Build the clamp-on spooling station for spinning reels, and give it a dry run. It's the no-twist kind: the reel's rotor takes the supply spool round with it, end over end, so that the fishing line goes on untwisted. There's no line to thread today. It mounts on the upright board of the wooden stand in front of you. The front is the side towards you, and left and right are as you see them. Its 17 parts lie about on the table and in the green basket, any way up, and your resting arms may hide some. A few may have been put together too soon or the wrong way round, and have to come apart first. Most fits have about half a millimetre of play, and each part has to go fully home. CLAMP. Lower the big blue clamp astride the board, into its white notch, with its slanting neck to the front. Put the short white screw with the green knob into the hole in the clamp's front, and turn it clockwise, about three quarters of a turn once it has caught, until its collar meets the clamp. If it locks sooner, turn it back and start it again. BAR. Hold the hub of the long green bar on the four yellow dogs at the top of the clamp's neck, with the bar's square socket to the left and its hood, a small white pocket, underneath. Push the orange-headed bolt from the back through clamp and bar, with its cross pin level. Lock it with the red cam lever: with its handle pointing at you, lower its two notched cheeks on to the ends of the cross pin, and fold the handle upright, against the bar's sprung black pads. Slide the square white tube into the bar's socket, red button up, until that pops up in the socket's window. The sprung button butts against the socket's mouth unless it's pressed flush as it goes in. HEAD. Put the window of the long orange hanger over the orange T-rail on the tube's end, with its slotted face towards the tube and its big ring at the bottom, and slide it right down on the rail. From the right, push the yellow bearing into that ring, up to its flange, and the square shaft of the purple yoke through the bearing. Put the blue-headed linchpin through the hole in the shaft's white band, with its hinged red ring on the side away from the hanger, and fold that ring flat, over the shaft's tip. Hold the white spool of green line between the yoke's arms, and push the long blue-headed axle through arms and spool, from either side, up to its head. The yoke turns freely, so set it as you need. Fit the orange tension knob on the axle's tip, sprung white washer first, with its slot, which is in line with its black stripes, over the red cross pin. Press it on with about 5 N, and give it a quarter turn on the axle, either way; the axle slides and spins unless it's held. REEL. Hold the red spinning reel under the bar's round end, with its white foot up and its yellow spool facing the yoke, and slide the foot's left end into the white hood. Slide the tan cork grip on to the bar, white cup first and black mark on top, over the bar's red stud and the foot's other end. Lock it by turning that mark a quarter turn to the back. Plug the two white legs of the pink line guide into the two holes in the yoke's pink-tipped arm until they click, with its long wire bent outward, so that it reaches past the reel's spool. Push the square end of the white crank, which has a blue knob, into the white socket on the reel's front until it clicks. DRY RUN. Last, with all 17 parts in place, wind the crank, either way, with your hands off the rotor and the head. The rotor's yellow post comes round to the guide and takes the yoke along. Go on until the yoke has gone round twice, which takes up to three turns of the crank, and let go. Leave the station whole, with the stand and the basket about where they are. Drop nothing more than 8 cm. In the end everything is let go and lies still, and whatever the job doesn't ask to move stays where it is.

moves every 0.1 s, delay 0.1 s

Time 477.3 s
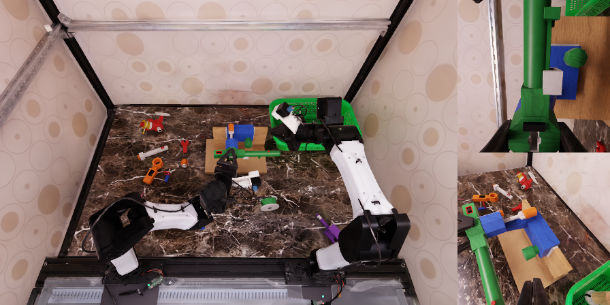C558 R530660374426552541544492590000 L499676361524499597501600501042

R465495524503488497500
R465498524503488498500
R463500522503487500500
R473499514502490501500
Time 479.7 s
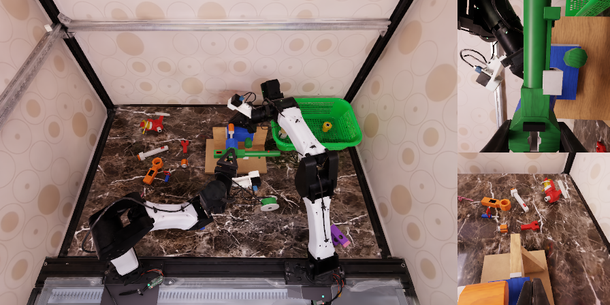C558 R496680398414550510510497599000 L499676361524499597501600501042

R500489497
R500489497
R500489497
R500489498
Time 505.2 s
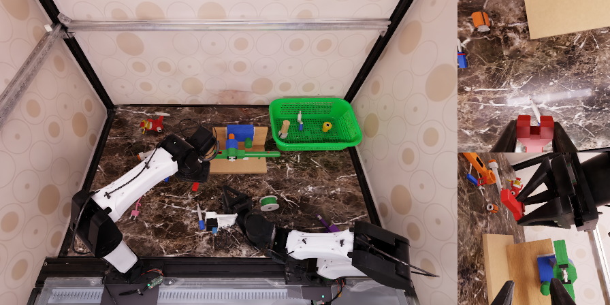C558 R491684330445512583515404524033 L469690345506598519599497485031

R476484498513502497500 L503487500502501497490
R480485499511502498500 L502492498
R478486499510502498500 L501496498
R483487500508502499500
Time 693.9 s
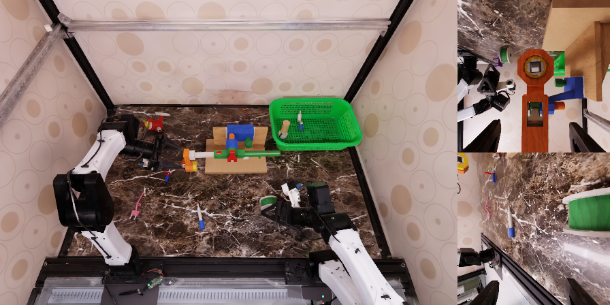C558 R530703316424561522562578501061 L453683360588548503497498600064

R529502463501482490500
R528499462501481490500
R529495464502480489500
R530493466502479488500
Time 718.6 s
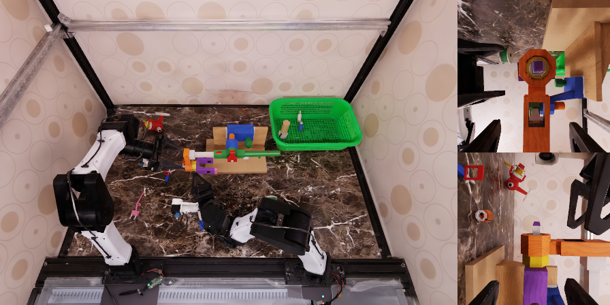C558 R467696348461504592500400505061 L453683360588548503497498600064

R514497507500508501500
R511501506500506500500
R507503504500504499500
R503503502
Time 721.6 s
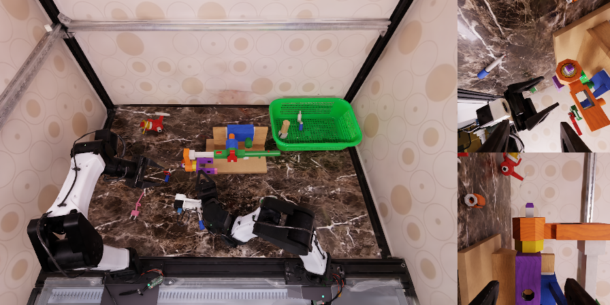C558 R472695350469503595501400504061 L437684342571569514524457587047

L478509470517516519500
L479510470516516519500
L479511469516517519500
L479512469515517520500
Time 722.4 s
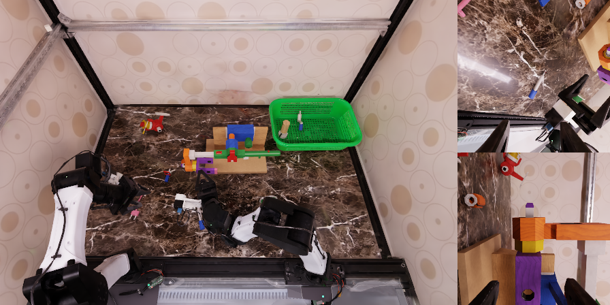C558 R472695350469503595501400504061 L426689324551583522560448561047

L478516480513518523500
L479515491511515520500
L482513501510513518500
L483511508510512516500
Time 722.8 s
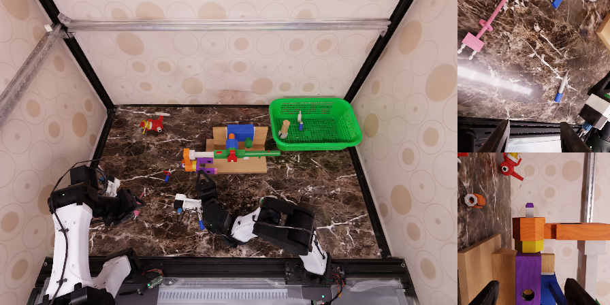C558 R472695350469503595501400504061 L422692317539589525576454546047

L483510512510511516500
L482513521512512518500
L480516530513513521500
L483519540513514521500
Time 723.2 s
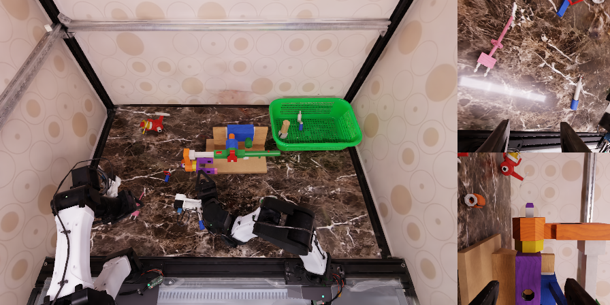C558 R472695350469503595501400504061 L418696320531591527585461535047

L485519548514513521500
L488514542512510517500
L491513544513509516500
L495511547515509516500
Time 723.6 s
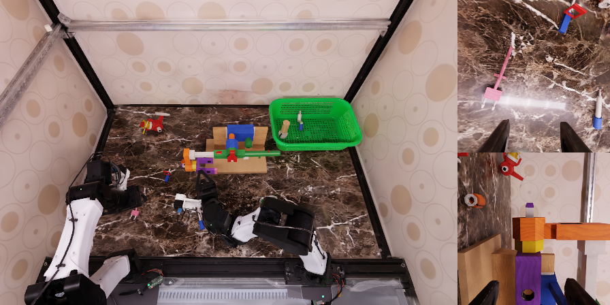C558 R472695350469503595501400504061 L417702329521593530594472520047

L497509541513508514500
L500512542513508514500
L503512545514509514500
L503509538512507512500
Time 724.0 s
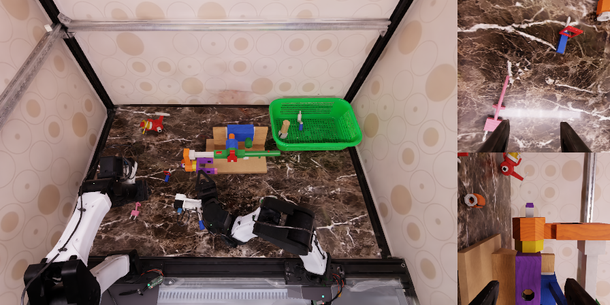C558 R472695350469503595501400504061 L419707338515592535598481509047

L506509538513507512500
L507507537514507511500
L507507532512506510500
L507508526510505509500
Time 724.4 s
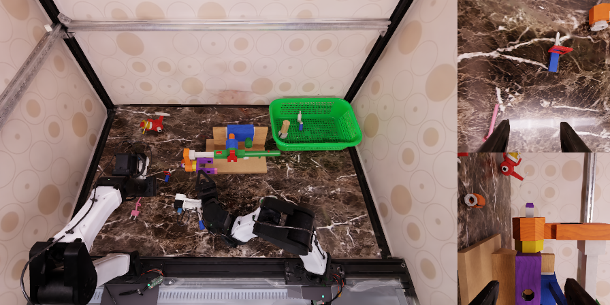C558 R472695350469503595501400504061 L423712346511591540599488499047

L506506523510504508500
L508506520509505507500
L505505518508503506500
L504502517507503505500
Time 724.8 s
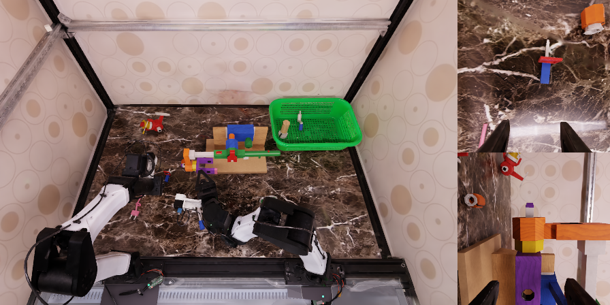C558 R472695350469503595501400504061 L426715350509590542599493493047

L504500517507502505500
L504499516507502504500
L505499516507503504500
L504498516507502504500
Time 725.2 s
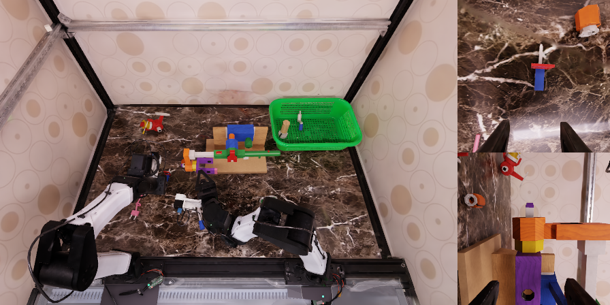C558 R472695350469503595501400504061 L429717352509590544599495490047

L505499516507502504500
L502498514506502503500
L500496513506501503500
L499495512506500502500
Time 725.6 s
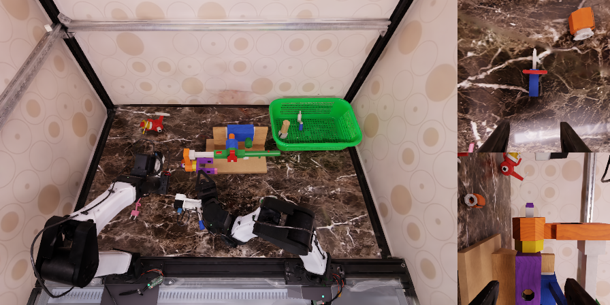C558 R472695350469503595501400504061 L430718353509589544599496488047

L499495512506500502500
L498496511506500502500
L498496511505500502500
L498497509504500502500
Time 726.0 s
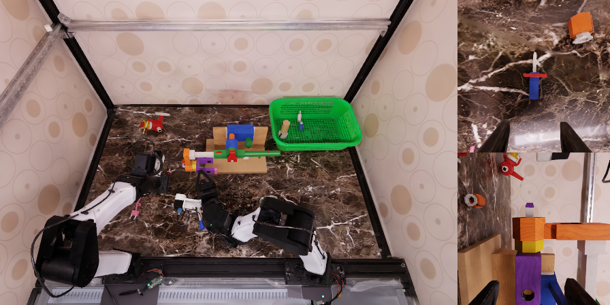C558 R472695350469503595501400504061 L430717354509588546599497488047

L499498506503500502500
L499498503
L500499502
hold
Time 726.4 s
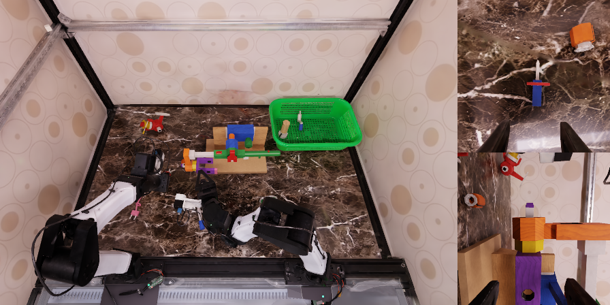C558 R472695350469503595501400504061 L430717356507587549599499488047

hold
L501501498
L501500498
hold
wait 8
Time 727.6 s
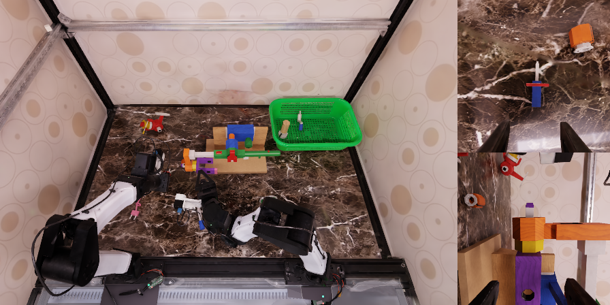C558 R472695350469503595501400504061 L430717356507587549599499487047

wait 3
L502504507502500499500
L504508514504500498500
L505514516503500498500
L505518515
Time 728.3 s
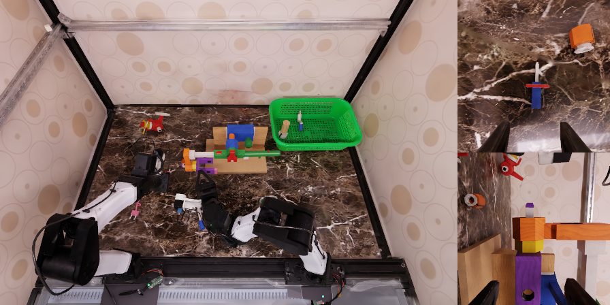C558 R472695350469503595501400504061 L430718357507586550599499487047

L504515512
L503512510
L503510510501500499500
L502511509
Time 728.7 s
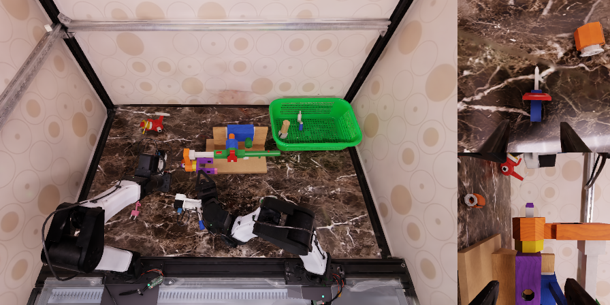C558 R472695350469503595501400504061 L431722359507586550599499487047

L502509507
L501507508
L501508508
L501511508500500500500
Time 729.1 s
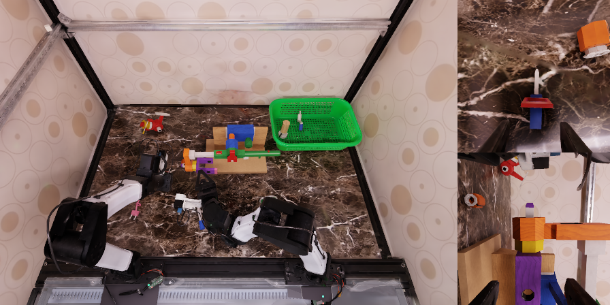C558 R472695350469503595501400504061 L431725360507587550599499487047

L500510507
L500507506
L501503506
L501502506
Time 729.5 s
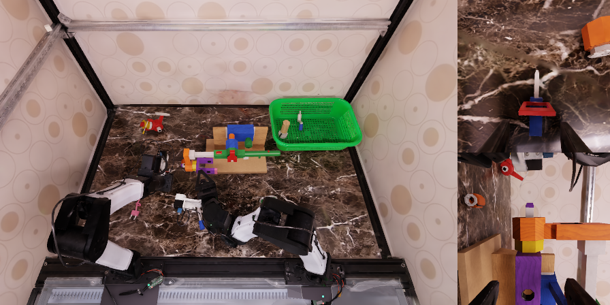C558 R472695350469503595501400504061 L431727360507587549599499487047

L501502505
L501502505
L501502504
L500500504
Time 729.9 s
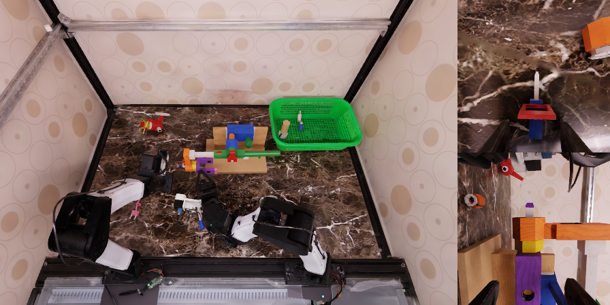C558 R472695350469503595501400504061 L431727361507587549599499487047

L500499504
L500499502
L501499502
hold
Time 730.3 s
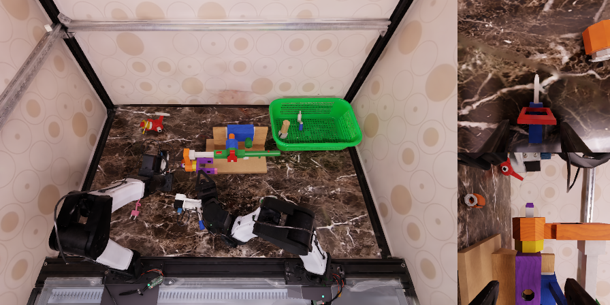C558 R472695350469503595501400504061 L431728361507587549599499487047

hold
hold
hold
L500499500500500500460
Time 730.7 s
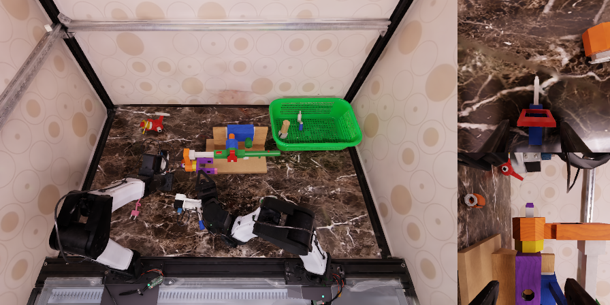C558 R472695350469503595501400504061 L431727362507587550599499487047

L500499499500500500460
L500499499500500500475
L500500499499500500490
L500500499499500500491
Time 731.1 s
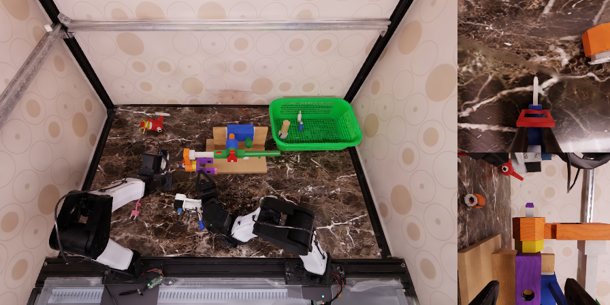C558 R472695350469503595501400504061 L431727362507587550599499487011

L500500499500500500491
hold
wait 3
L499500499500500500537
L499500499500500500537
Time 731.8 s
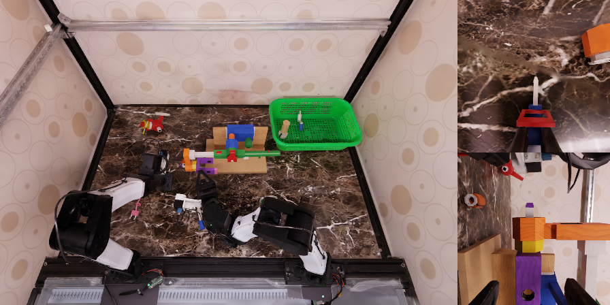C558 R472695350469503595501400504061 L431727362507587550599499487016

L500500499500500500526
hold
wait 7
L498490489498500500500
L497481477495500501500
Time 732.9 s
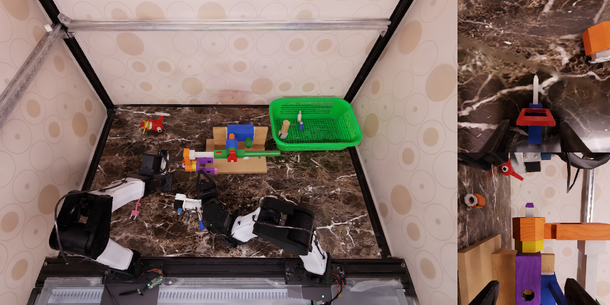C558 R472695350469503595501400504061 L431727361507587549599499487046

L497471477498500500500
L497468482500500500500
L498482487
L498495491497500501500
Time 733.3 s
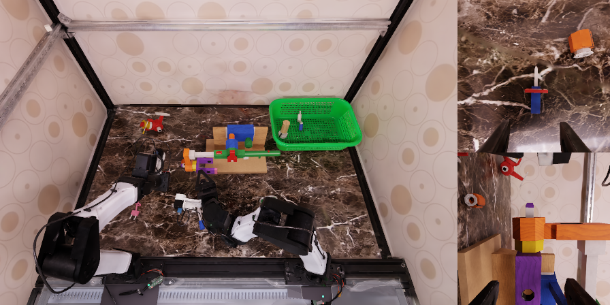C558 R472695350469503595501400504061 L430717357507585552599499487046

L499502495496500501500
L499502498497500501500
hold
hold
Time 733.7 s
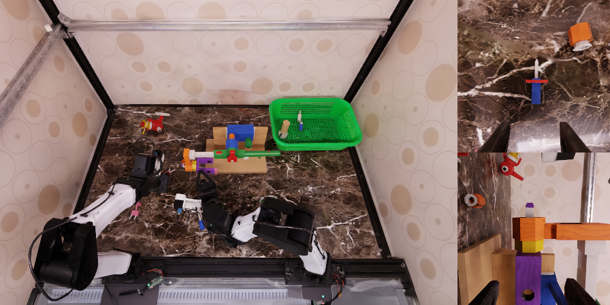C558 R472695350469503595501400504061 L430716355507586550599499487046

L500500502
L501499503
L501500503
hold
